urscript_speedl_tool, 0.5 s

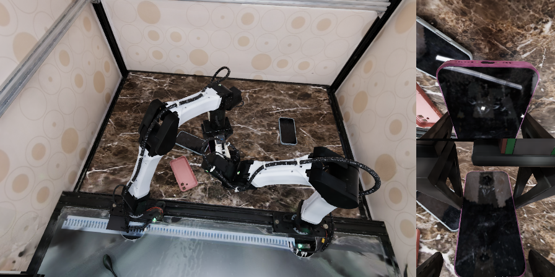R 55 769 412, -14 57 81, 98 -3 19, 94. L 45 766 486, 1 100 -9, 98 1 20, 71. Camera 858, 1 84 53, 100 -2 0

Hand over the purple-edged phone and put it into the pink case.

speedl(in_tool([-0.020, 0.000, -0.049, 0.01, 0.00, 0.01]), a=5) # right
rq_move(0) # right
speedl(in_tool([-0.001, -0.013, -0.007, 0.00, 0.00, -0.01]), a=5) # left
rq_move(105) # left
